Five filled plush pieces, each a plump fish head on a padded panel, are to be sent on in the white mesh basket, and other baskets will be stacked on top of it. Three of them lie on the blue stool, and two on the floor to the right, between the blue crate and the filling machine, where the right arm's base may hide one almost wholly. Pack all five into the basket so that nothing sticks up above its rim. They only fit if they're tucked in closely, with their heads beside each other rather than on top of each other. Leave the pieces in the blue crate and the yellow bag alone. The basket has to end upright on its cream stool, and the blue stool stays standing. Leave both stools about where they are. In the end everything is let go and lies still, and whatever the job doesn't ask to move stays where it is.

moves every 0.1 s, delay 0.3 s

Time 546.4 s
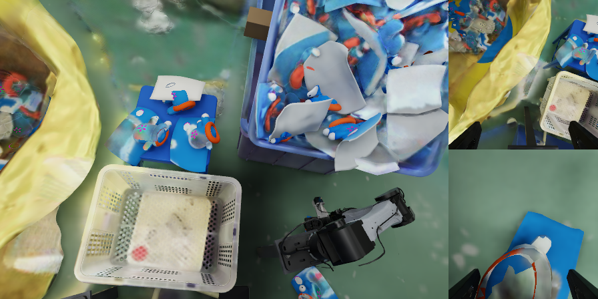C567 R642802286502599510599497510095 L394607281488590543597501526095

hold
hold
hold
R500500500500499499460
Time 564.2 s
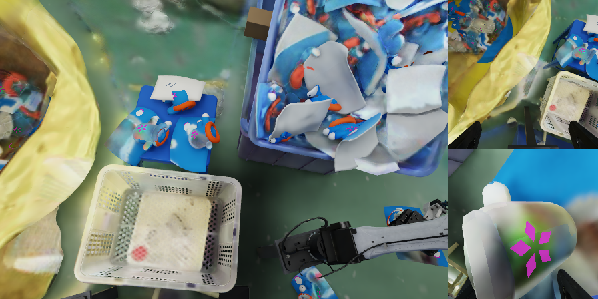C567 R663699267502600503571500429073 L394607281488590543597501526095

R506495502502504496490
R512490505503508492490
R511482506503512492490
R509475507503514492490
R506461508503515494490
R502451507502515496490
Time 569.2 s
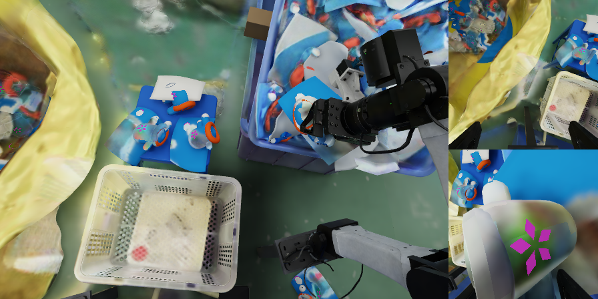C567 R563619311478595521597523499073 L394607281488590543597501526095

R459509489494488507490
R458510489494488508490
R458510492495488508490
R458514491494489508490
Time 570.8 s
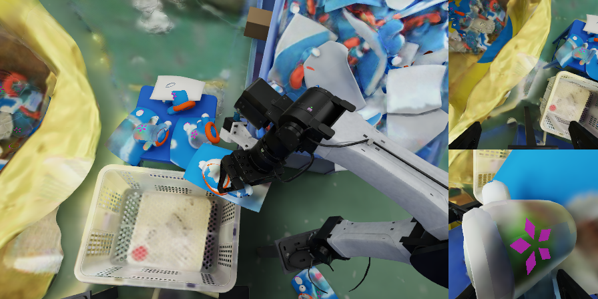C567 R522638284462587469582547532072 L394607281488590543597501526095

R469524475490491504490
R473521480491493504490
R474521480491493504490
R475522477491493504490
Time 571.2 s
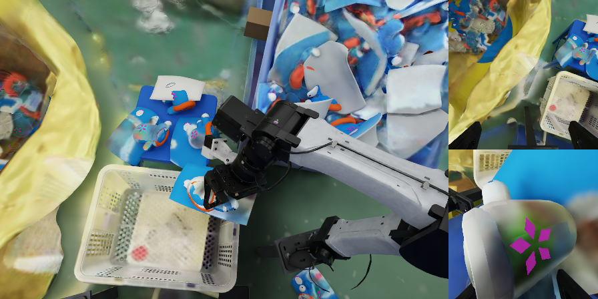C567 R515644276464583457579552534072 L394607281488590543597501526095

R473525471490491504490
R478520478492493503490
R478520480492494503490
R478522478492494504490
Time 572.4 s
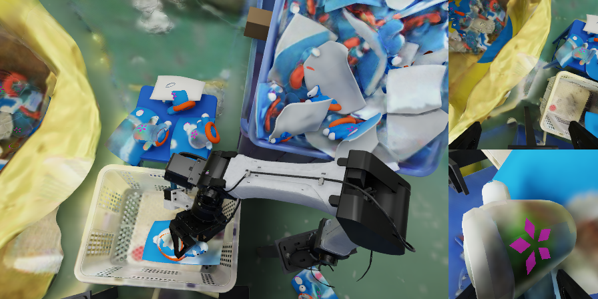C567 R501664254475570434570561538072 L394607281488590543597501526095

R495515494498498502490
R495512495
R497511496498499500490
R501511496
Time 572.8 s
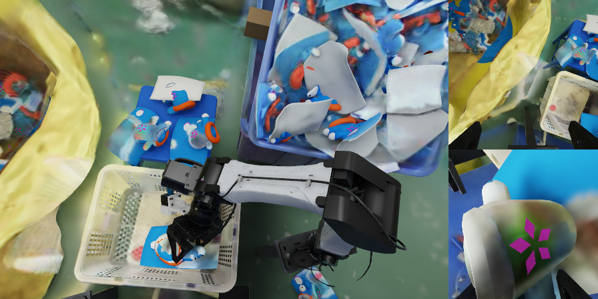C567 R500667252475569432568562538072 L394607281488590543597501526095

R502511496497499498490
R502510497497500498490
R499507498
R499506498
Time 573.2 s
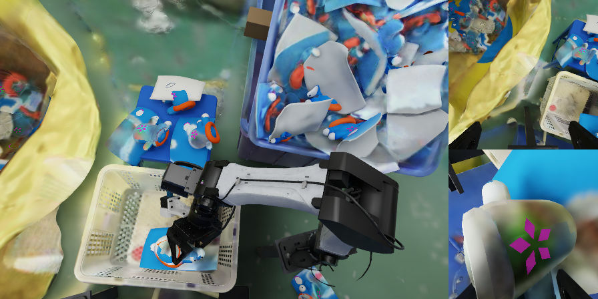C567 R500668251475569432568563539072 L394607281488590543597501526095

R498506498
R498506498
R499505499
R499503499
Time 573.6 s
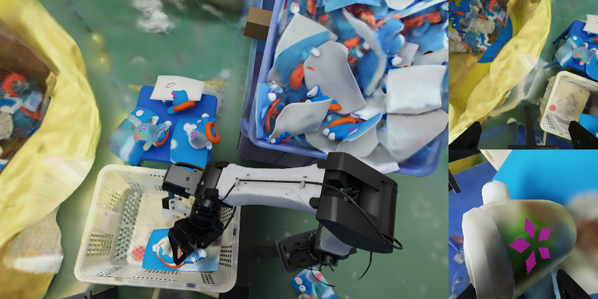C567 R500669251476569431569562538072 L394607281488590543597501526095

hold
hold
hold
hold
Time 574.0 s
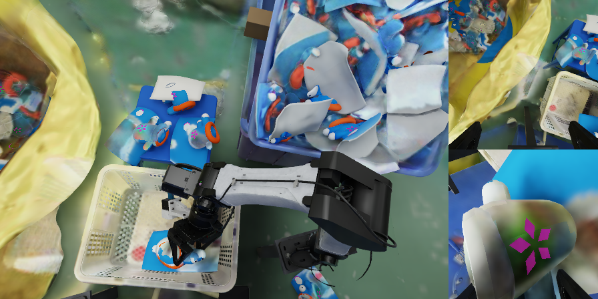C567 R500670251476568430569562537072 L394607281488590543597501526095

hold
R498508503501499502490
R496516506501500503490
R496525507
R496530506500500502490
R494534506
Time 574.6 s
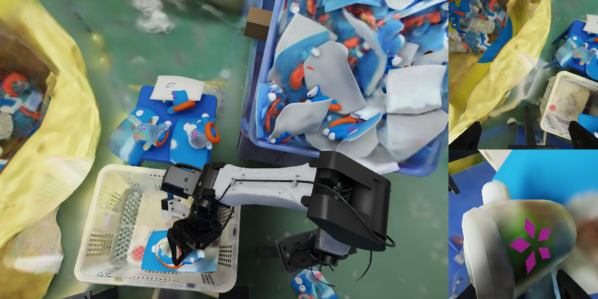C567 R500672251476567430569563537072 L394607281488590543597501526095

R493537506500500503490
R494540505500500504490
R494542505501500504490
R494529505501500505490
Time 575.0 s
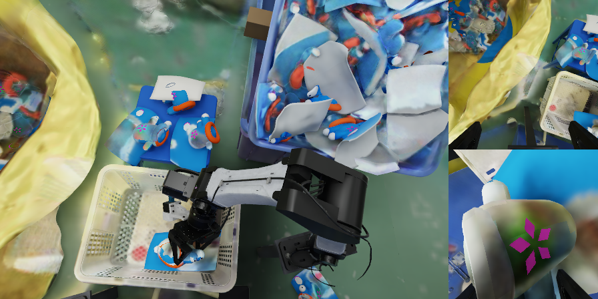C567 R500682251478567429570562536072 L394607281488590543597501526095

R494529506502500505490
R494532505501500504490
R496526505501500503490
R493527506501500503490
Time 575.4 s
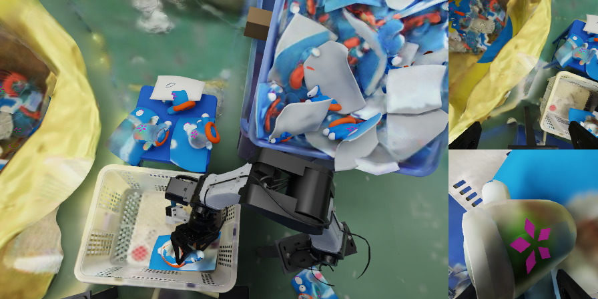C567 R500695250478566429570561536072 L394607281488590543597501526095

R485523509502500506490
R483517510503500507490
R489517508502500505490
R495515506501501503490
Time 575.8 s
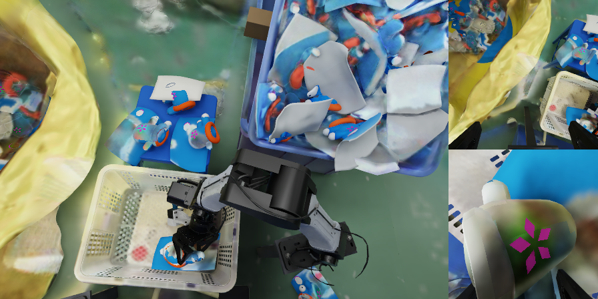C567 R501705250479566428570561536072 L394607281488590543597501526095

R497516505
R499516504501500501490
R499512504
R498509504501500501490
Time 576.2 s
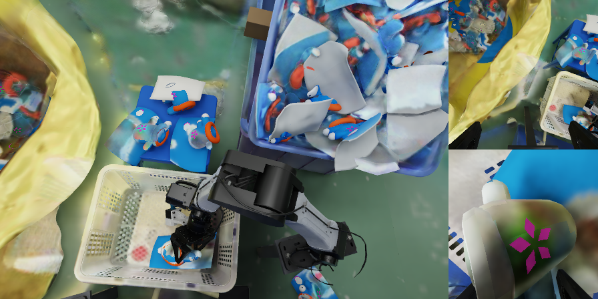C567 R499711251477566429569563536072 L394607281488590543597501526095

R498508504
R497506504
R498507503501500501490
R500507503500500500490
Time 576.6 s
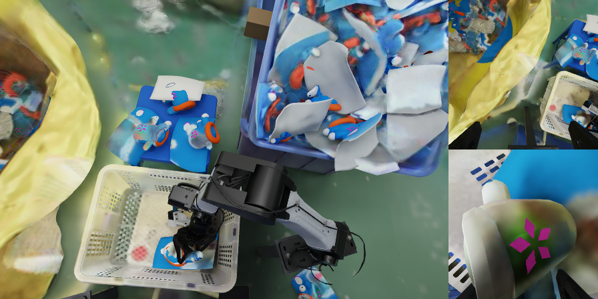C567 R501715251478566428570562536072 L394607281488590543597501526095

R500507503
R499504503
R499503503
R499503503501500500517
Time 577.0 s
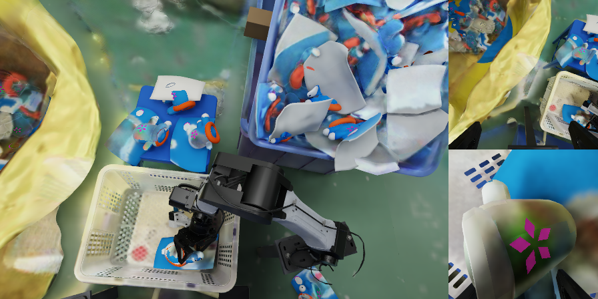C567 R501717250478566428570562536072 L394607281488590543597501526095

R499503504501500500517
R499503504501500500515
R498502504
R499501503
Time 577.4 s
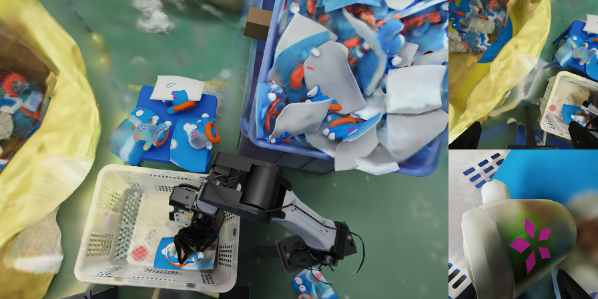C567 R501717250478566428570562535080 L394607281488590543597501526095

R500501502
hold
hold
hold
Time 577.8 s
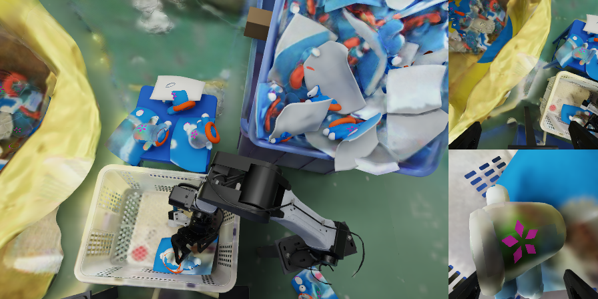C567 R501717251478566428570562535088 L394607281488590543597501526095

hold
R503490504
R504479507500499498500
R506472513501498498500
R505466518502498498500
R502462523503498499500
R504460526504499499500
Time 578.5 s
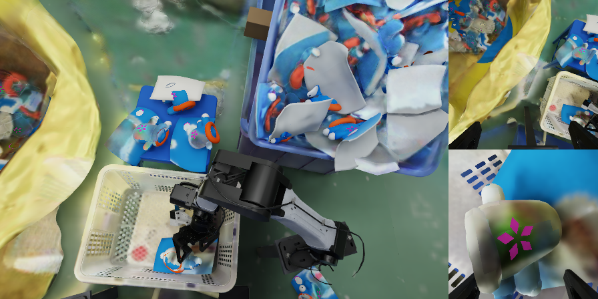C567 R502716252480566428571560535088 L394607281488590543597501526095

R514454517505499496500
R524448508506498493500
R526441510508500492500
R526439516509503491500
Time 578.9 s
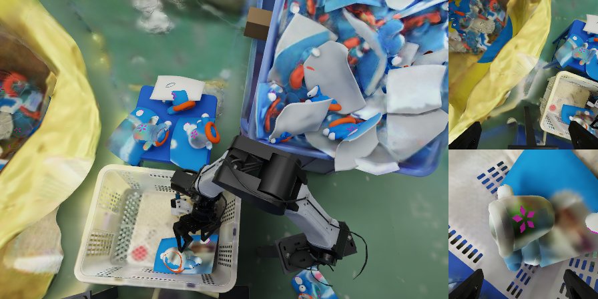C567 R503707260480568430572559537088 L394607281488590543597501526095

R522441531511506493500
R520444542512509494500
R522448546512512492500
R525450546513512492500
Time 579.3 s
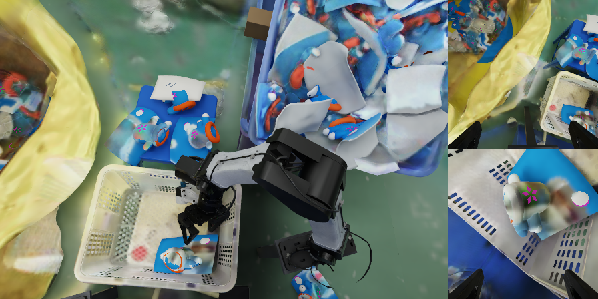C567 R507690265482575436575553540088 L394607281488590543597501526095

R531451542512513491500
R534451540512515491500
R536450537513516491500
R537449535514516491500
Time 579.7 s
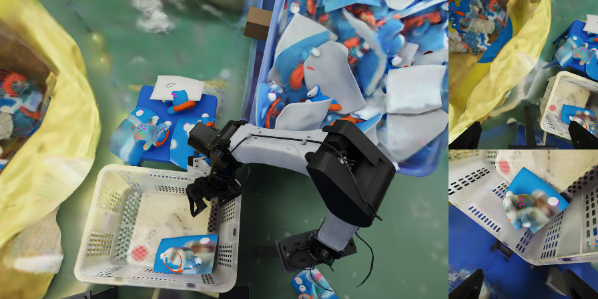C567 R512675281477583449582544536088 L394607281488590543597501526095

R540448532514517491500
R542449530514518491500
R545453527513518492500
R546456525512518492500
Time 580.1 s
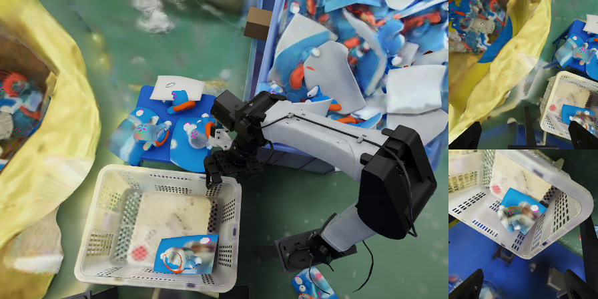C567 R522661295476590465589535528088 L394607281488590543597501526095

R541467520509516493500
R534477515506513494500
R526485510504510495500
R520488507504508496500
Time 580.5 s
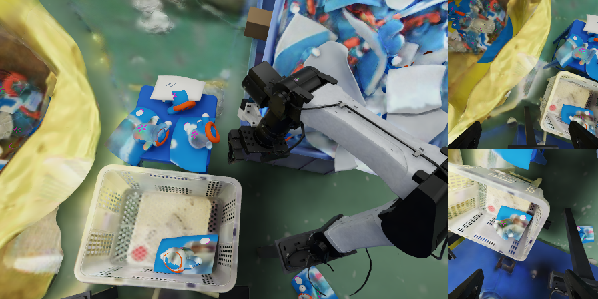C567 R534648306476595482595527515088 L394607281488590543597501526095

R514488508504507498500
R511488508505507500500
R509487508505507501500
R508487508505506501500
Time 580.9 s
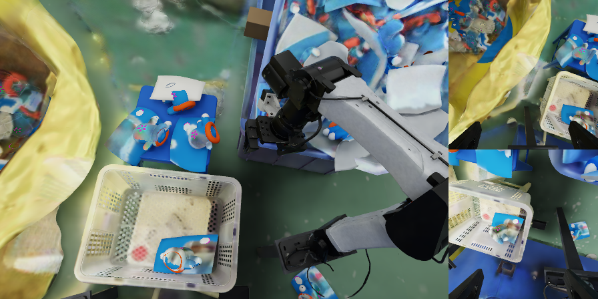C567 R542645309480597485598521506088 L394607281488590543597501526095

R506487507505506501500
R506487508505506501500
R505488506505505501500
R504489504505504501500
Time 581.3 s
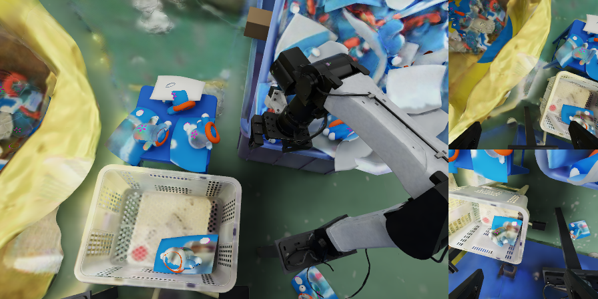C567 R545644312480597487598520502088 L394607281488590543597501526095

R502489502504503501500
R501489502504503501500
R501490502504503501500
R501490502504502501500
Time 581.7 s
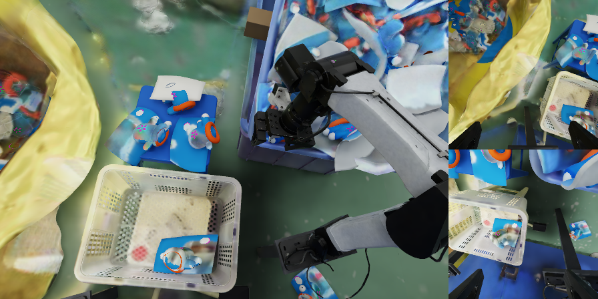C567 R547644313480597488598521499088 L394607281488590543597501526095

R500491501504502501500
R500494501503502501500
R500498501
hold
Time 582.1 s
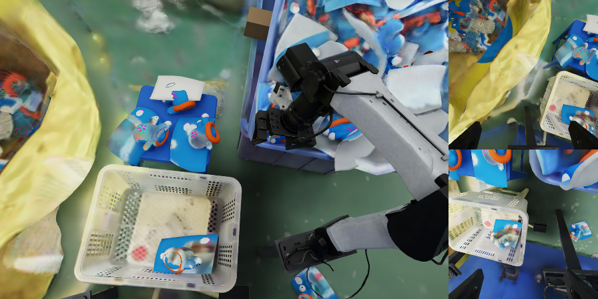C567 R547642313479597490598521499088 L394607281488590543597501526095

hold
hold
hold
hold
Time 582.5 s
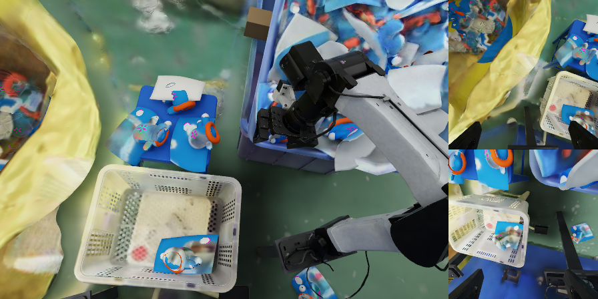C567 R547641313478597493598522498088 L394607281488590543597501526095

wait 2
R513498500500503497507
R526495499499507494507
R538491500500511492500
R544486498501513492500
R546484498503514492500
R546484498504514492500
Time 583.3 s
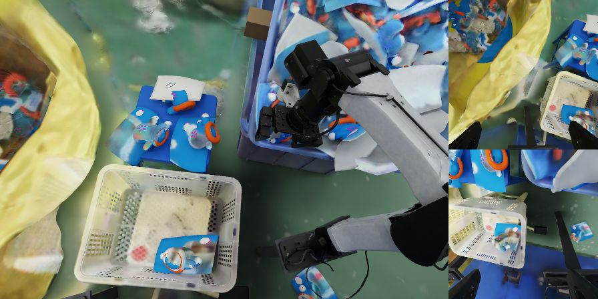C567 R551641314480598493598520493094 L394607281488590543597501526095

R536488497502510494500
R536493494501510494500
R538496491500511495500
R538498490500511495500
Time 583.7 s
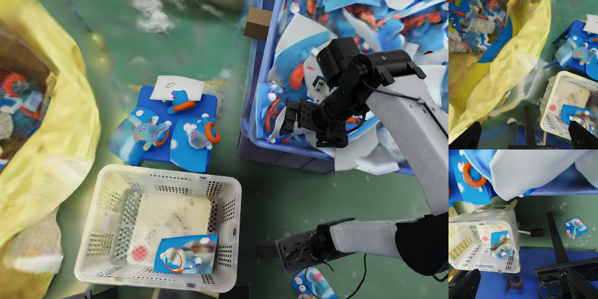C567 R565637316486599500596514477094 L394607281488590543597501526095

R541499487499512495500
R541500487499512495500
R537500488499511496500
R537499486499512497500
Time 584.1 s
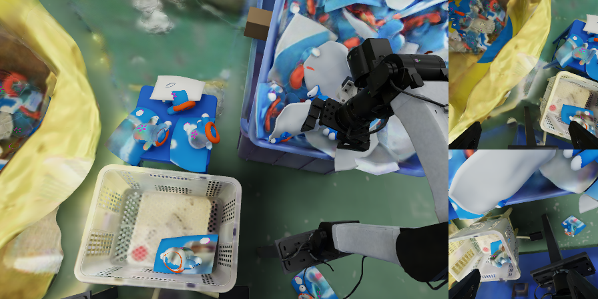C567 R577635316490599504592510462094 L394607281488590543597501526095

R538499485499512498500
R534500485499511498500
R534501482499512498500
R534502480498512499500
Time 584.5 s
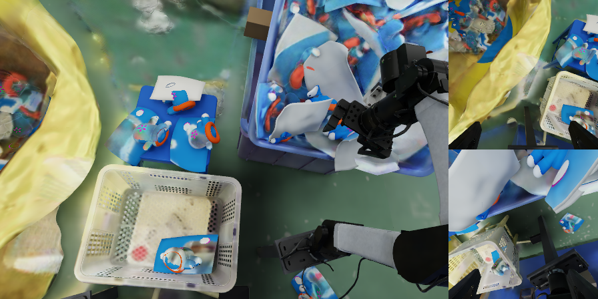C567 R590634314494600507584508447094 L394607281488590543597501526095

R530502481498511500500
R531505479497512502500
R530508478496512503500
R525509480496511504500
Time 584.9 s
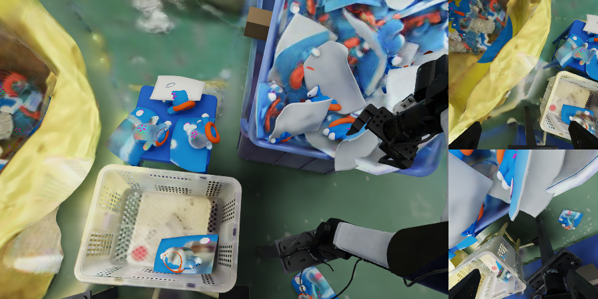C567 R603634310497600509573508432094 L394607281488590543597501526095

R524512478495511506500
R524515477495511507500
R522515476495511508500
R523517478496511507500
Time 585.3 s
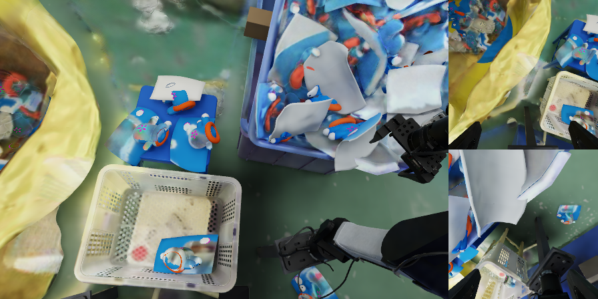C567 R615635304499600508559507420094 L394607281488590543597501526095

R524519480497510506500
R525521481498511505500
R525525480497510505500
R523528480496509504500
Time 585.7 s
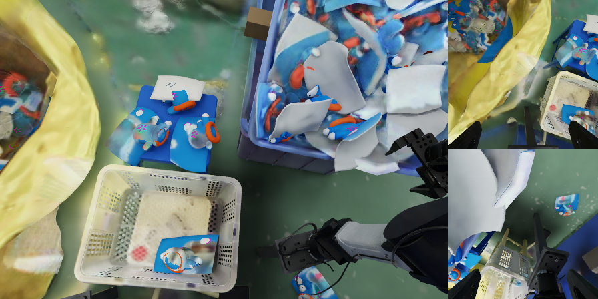C567 R625639296495600504544506411094 L394607281488590543597501526095

R522531478495508504500
R516526483496506503500
R515528482496505503500
R513531480496506503500
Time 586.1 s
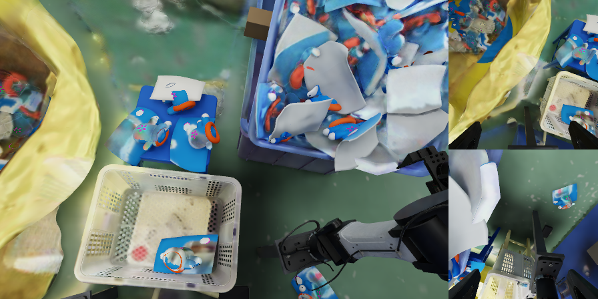C567 R634646289491600502530505405094 L394607281488590543597501526095

R514537476496508504500
R510531481497505503500
R509532483497504502500
R508534483498504501500
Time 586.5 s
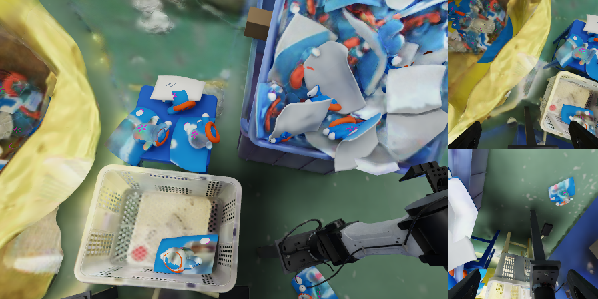C567 R639654283488599500519502402094 L394607281488590543597501526095

R507540479497506502500
R506532482497505502500
R505532484497504501500
R505534484498504501500
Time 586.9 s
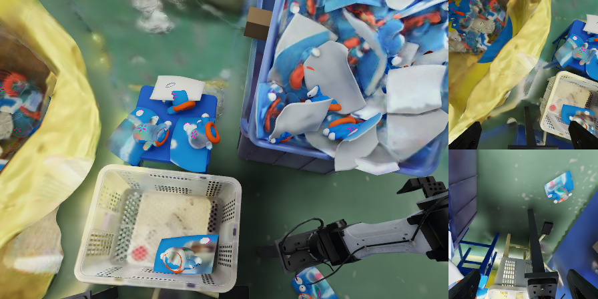C567 R642664277486599498510500401094 L394607281488590543597501526095

R503542479497506502500
R501533483498504502500
R502533484498503501500
R502534484498503500500
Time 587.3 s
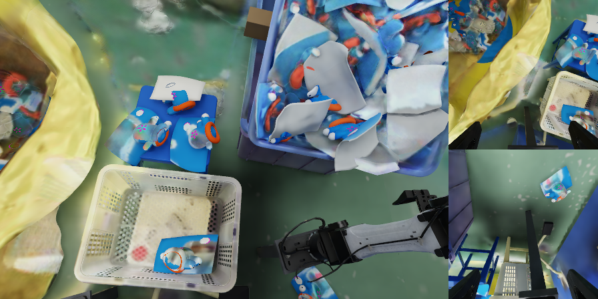C567 R644674271484599497503498400094 L394607281488590543597501526095

R500542480497505501500
R497533485497503502500
R498533485497502501500
R500534485497503500500
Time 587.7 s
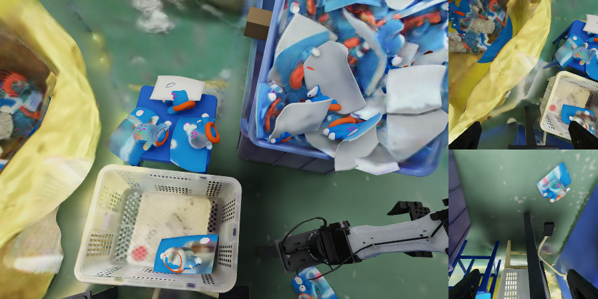C567 R645684266483599497495496400094 L394607281488590543597501526095

R497542480497505502500
R493546478496505503500
R494545479496505502500
R495544480496504501500
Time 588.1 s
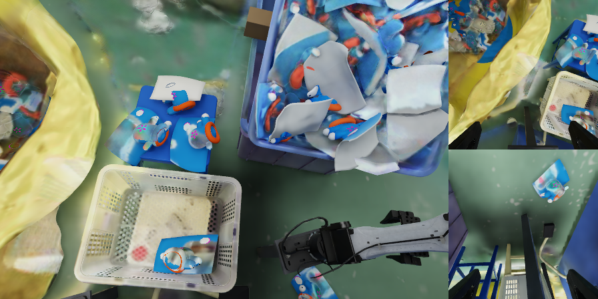C567 R645694261482598495490493401094 L394607281488590543597501526095

R500543480496505500500
R503543479496505500500
R506542479496505499500
R505542479495505499500
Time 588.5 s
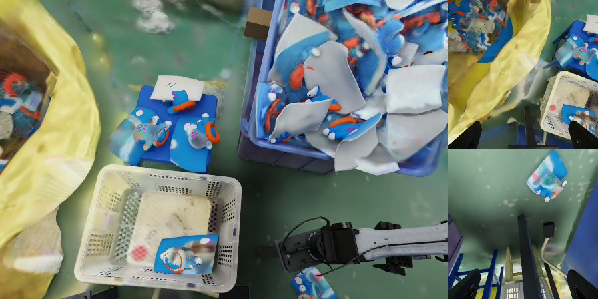C567 R643708254479598493482490402094 L394607281488590543597501526095

R502542480495505499500
R496543480495505501500
R495530486496503501500
R494530485496503501500
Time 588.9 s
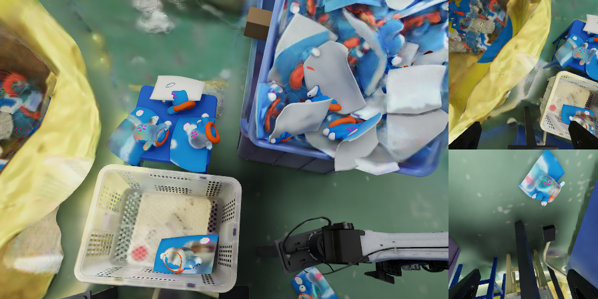C567 R644721248479597492475486404094 L394607281488590543597501526095

R494532484495504501500
R491541481495505502500
R488531486496504503500
R487530487496504502500
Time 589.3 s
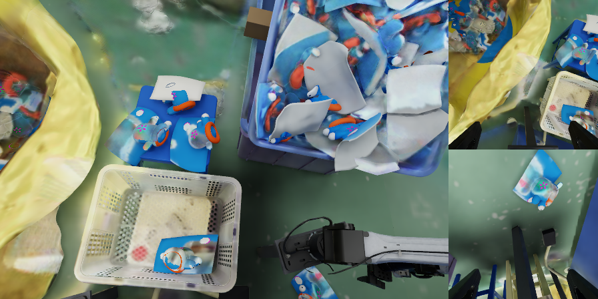C567 R644732243479597489471483406094 L394607281488590543597501526095

R489532486495504501500
R488541482495505501500
R485531486496504502500
R483530487496504502500
